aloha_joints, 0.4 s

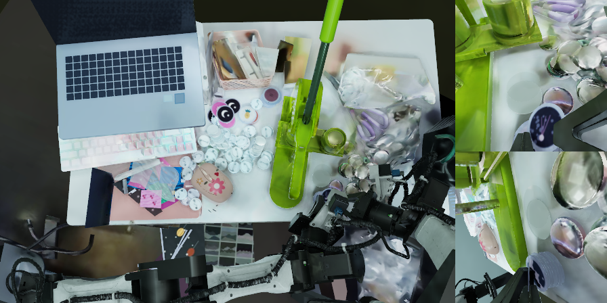R joints -23 95 34 -29 -56 0, 251 -264 43, 33 76 -56, -22 -51 -83, 1. L joints -78 148 111 -16 -54 -39, 251 -228 31, 86 -17 -47, -27 -95 -14, 0. Camera 109 -32 954, 25 2 -97, 8 -100 0
[-1.366, 2.588, 1.938, -0.287, -0.945, -0.673, 0.00, -0.403, 1.662, 0.591, -0.502, -0.982, 0.006, 0.01]

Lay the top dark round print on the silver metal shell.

[-1.366, 2.588, 1.938, -0.287, -0.945, -0.673, 0.00, -0.471, 1.622, 0.775, -0.867, -0.980, -0.165, 0.00]
